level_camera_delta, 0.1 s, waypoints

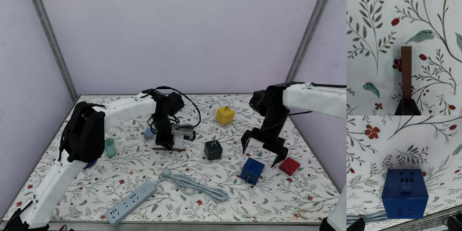R 284 560 421, -15 97 -21, 80 -1 -60, 94. L -26 621 522, 17 99 -2, -5 -1 -100, 9. Camera 650, -1 65 76, 100 2 0

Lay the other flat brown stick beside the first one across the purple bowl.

R500500500500500500500 L454456518500490501491
